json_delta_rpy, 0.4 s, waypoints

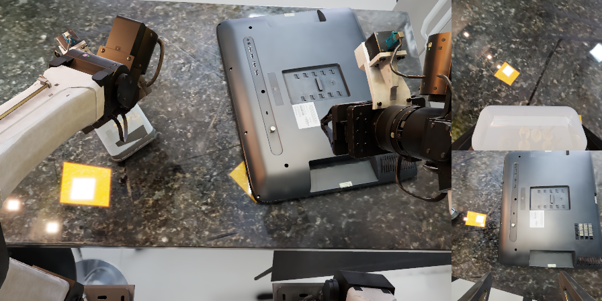R 252 -213 247, 53 19 -82, 20 -98 -10, 75. L 363 188 119, 44 36 -82, 64 -77 1, 89. Camera 3 -6 716, 39 -5 -92, -1 -100 5

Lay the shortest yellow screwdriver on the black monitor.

{"right": {"position": {"x": 12.6, "y": 94.3, "z": -50.1}, "rotation": {"roll": 6.5, "pitch": -19.8, "yaw": 20.2}, "grip": 0.62}, "left": {"position": {"x": -3.3, "y": -22.0, "z": 17.0}, "rotation": {"roll": 9.2, "pitch": -9.9, "yaw": -17.3}, "grip": 0.51}}
